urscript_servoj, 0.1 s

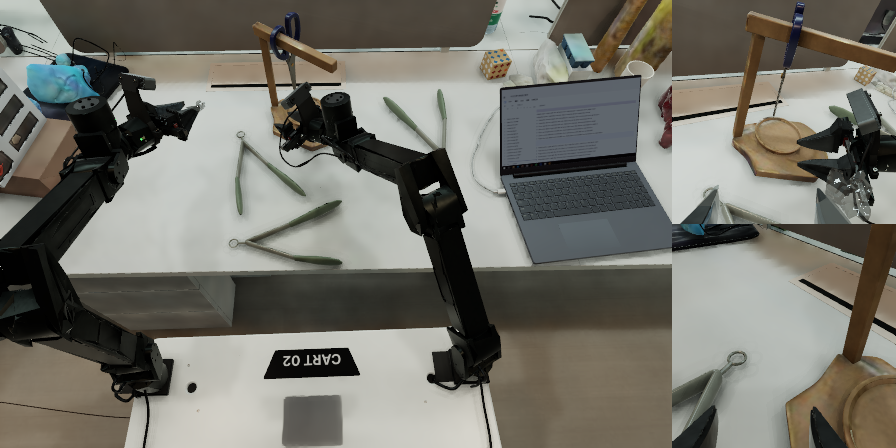R joints 26 136 100 18 -24 -7, 560 55 98, 58 75 -31, 78 -62 -5, 46. L joints 4 88 61 11 41 -5, 464 229 244, 77 -60 -23, -54 -79 29, 46. Camera -138 -47 847, 48 -1 -88, -3 -100 0
servoj([0.4569, 2.3807, 1.7472, 0.3083, -0.4233, -0.1144]) # right
rq_move(124) # right
servoj([0.0734, 1.5287, 1.0716, 0.1883, 0.7114, -0.0935]) # left
rq_move(124) # left

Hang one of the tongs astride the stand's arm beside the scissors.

servoj([0.4988, 2.3074, 1.7333, 0.1175, -0.3819, -0.1834]) # right
